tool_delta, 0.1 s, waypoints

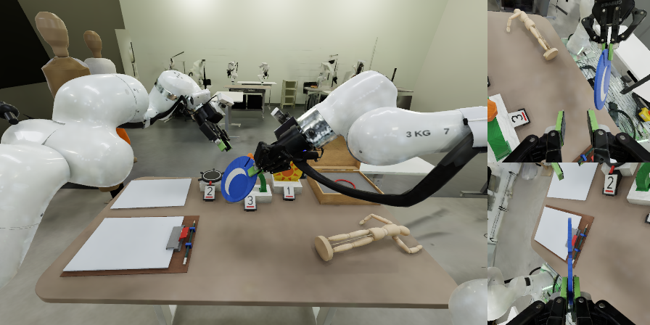R 32 272 461, -71 69 12, 67 62 39, 6. L -59 269 621, 54 54 -65, -46 -46 -76, 30. Camera 555, 1 46 89, 100 -1 0

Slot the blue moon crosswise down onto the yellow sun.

R534505490500490579494 L500499500500500500501
